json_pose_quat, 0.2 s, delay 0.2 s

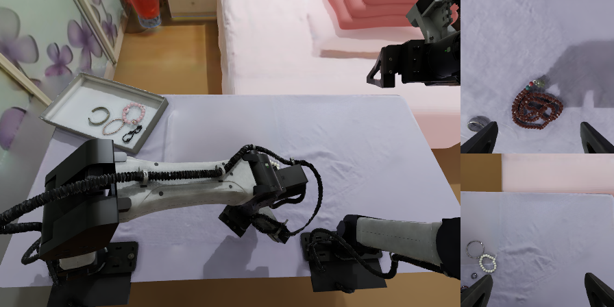R 281 -356 309, 50 -2 -87, 0 -100 2, 94. L 91 -63 34, 0 2 -100, -73 68 1, 83. Camera -32 -6 617, 45 -5 -89, -5 -100 3
{"right": {"position": [0.281, -0.356, 0.309], "rotation": [0.009, 0.967, 0.000, 0.256], "gripper": 0.094}, "left": {"position": [0.091, -0.063, 0.034], "rotation": [0.003, -0.399, 0.917, 0.008], "gripper": 0.083}}

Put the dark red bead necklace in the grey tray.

{"left": {"position": [0.091, -0.064, 0.012], "rotation": [0.001, -0.402, 0.916, 0.006], "gripper": 0.082}}
